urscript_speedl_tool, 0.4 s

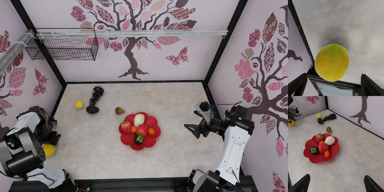R 224 613 367, -69 44 57, 64 2 77, 92. L -530 814 322, -17 97 -19, 99 17 -2, 88. Camera 888, 0 77 64, 100 0 0

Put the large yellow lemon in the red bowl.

speedl(in_tool([0.000, 0.000, 0.000, 0.00, 0.00, 0.00]), a=5) # right
rq_move(3) # right
speedl(in_tool([0.002, 0.006, 0.067, 0.00, 0.01, 0.02]), a=5) # left
rq_move(15) # left
